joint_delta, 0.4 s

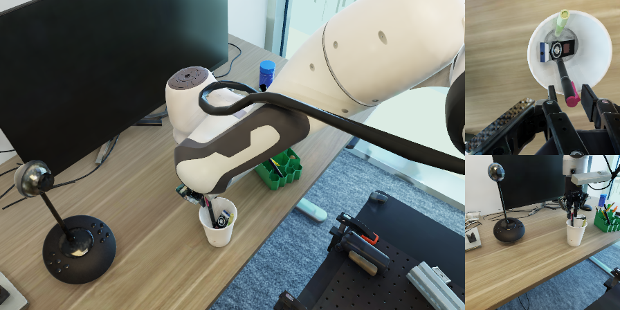R joints 15 30 -4 -110 1 139 16, 607 112 133, -2 -2 -100, 9 100 -2, 32. Camera 232 436 842, 44 -49 -75, -74 -67 0

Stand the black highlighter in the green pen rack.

R496495504480508528498468
